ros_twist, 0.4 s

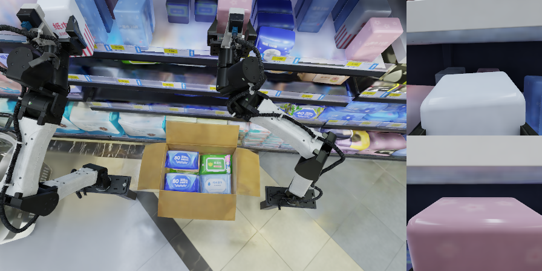R 360 -69 564, 95 -2 31, -2 -100 0, 75. L 331 385 558, 96 11 25, 12 -99 -2, 71. Camera -149 -21 966, 39 1 -92, 7 -100 2

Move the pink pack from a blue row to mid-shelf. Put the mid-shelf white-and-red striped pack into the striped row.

right_twist: {linear: {x: 0.061, y: 0.066, z: -0.014}, angular: {x: 0.00, y: 0.00, z: -0.01}}
right_gripper: {position: 0.064}
left_twist: {linear: {x: 0.001, y: 0.122, z: -0.002}, angular: {x: -0.02, y: 0.00, z: 0.02}}
left_gripper: {position: 0.060}
